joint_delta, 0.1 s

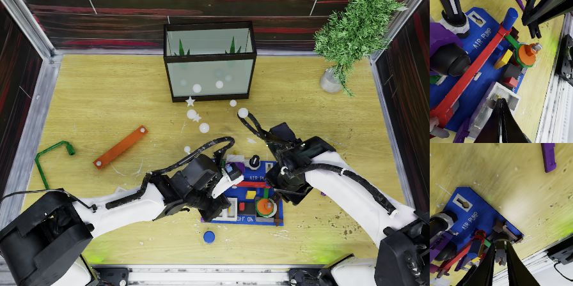R joints 27 88 57 -59 -1 72, 222 -190 75, -1 0 -100, -72 -69 1, 19. L joints -52 99 49 -6 23 -4, 193 -44 48, 1 -64 -77, -82 -45 36, 0. Camera 4 -5 857, 42 -1 -91, 0 -100 1

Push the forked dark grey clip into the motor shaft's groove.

R516504492500493525481 L501509486466493498500
